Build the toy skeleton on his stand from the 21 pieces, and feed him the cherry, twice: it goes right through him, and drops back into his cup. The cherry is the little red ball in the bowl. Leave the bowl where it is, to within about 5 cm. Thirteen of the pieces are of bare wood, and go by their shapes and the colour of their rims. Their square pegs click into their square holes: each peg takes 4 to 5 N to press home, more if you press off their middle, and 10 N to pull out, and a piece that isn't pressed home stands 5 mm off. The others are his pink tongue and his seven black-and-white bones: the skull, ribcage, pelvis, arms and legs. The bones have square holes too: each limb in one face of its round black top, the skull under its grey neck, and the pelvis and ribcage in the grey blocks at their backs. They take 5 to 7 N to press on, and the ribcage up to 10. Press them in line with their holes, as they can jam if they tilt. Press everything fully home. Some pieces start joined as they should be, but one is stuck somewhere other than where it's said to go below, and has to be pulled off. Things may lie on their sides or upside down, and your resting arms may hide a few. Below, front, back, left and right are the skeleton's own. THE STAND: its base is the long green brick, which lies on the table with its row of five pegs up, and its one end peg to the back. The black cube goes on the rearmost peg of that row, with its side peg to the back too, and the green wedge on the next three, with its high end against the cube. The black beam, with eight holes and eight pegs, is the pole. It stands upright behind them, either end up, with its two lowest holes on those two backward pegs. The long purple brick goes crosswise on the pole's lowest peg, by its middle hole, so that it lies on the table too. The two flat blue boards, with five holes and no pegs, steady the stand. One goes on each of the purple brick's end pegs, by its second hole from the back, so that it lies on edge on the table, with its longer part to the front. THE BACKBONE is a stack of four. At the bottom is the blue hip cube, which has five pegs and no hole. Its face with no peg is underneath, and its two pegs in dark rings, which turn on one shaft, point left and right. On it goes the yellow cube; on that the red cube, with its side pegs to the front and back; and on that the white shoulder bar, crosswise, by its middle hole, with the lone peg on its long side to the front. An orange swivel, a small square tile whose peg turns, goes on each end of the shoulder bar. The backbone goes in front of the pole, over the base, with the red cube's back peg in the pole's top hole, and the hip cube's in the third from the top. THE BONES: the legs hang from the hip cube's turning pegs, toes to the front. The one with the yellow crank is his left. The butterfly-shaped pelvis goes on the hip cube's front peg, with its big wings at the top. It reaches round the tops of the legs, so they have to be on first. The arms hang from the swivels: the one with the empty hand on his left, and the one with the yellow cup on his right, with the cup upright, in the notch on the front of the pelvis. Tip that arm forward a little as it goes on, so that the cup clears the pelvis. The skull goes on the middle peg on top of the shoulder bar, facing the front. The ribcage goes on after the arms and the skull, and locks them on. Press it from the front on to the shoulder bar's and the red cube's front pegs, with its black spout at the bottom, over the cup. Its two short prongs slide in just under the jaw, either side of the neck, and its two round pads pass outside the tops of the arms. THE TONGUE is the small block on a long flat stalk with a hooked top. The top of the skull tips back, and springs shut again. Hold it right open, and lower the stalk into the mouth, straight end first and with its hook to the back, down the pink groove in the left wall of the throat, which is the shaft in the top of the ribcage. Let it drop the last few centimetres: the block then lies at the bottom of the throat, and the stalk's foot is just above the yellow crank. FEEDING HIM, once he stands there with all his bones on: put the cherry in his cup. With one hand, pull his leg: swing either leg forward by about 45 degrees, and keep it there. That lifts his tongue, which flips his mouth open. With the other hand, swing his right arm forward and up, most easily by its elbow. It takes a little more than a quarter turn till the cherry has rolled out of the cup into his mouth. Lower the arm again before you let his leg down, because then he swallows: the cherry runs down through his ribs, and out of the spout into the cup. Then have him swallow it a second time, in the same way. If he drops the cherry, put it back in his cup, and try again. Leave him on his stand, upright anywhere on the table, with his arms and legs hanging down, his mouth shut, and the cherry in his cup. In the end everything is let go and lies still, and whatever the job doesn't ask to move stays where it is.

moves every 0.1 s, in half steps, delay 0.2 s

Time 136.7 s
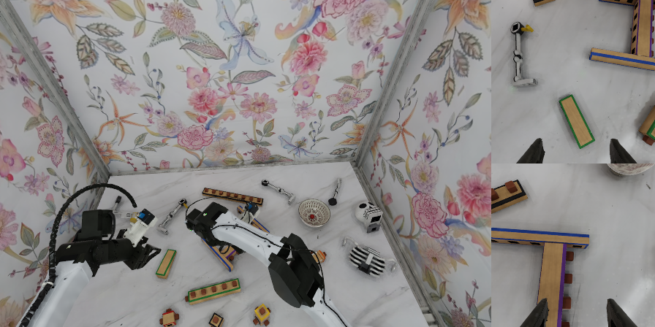C546 R504696355551576541571489431049 L432681338537581545581495442057

R557472512469482512500 L561530456460488505500
R542474509475484514500 L557530451461488510500
R528476506481486515500 L553530447461486514500
R518480501485486513500 L552530445463488516500
